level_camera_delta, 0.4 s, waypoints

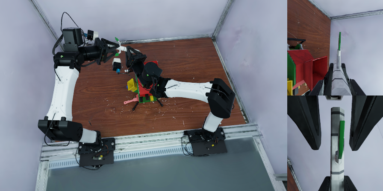R -83 575 536, -48 -17 86, 41 -91 5, 16. L -139 552 522, 77 38 52, 40 -91 8, 33. Camera 936, -2 89 46, 100 2 0

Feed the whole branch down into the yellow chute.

R500500500500500500484 L508500507502498499499
